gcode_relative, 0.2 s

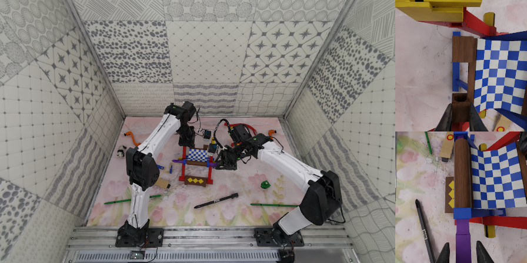R 265 -42 176, 3 60 -80, 99 -11 -5, 32. L 374 82 181, 3 -27 -96, -99 9 -5, 21. Camera -118 57 881, 64 -1 -77, 0 -100 0

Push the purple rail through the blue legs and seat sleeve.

T1 G91 G1 X-1.5 Y-12.4 Z14.2 A0.0 B-0.1 C0.6 S33.3
T2 G91 G1 X0.0 Y0.0 Z0.0 A0.0 B0.0 C0.0 S0.0
